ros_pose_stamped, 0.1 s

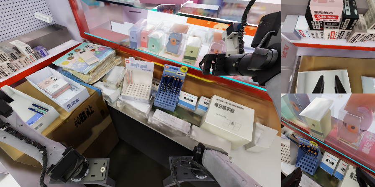R 277 -276 196, 82 0 -58, 0 -100 0, 93. L 292 678 121, 39 63 -67, 86 -50 4, 20. Camera -82 2 454, 65 -2 -76, -2 -100 1
right_pose: {position: {x: 0.2768, y: -0.2758, z: 0.1964}, orientation: {x: 0.887, y: 0.000, z: 0.461, w: 0.002}}
right_gripper: {position: 0.0930}
left_pose: {position: {x: 0.2920, y: 0.6782, z: 0.1212}, orientation: {x: -0.789, y: -0.462, z: -0.358, w: 0.187}}
left_gripper: {position: 0.0200}

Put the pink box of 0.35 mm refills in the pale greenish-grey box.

right_pose: {position: {x: 0.2768, y: -0.2758, z: 0.1965}, orientation: {x: 0.887, y: 0.001, z: 0.461, w: 0.002}}
right_gripper: {position: 0.0932}
left_pose: {position: {x: 0.3166, y: 0.7226, z: 0.1558}, orientation: {x: -0.736, y: -0.414, z: -0.468, w: 0.261}}
left_gripper: {position: 0.0199}
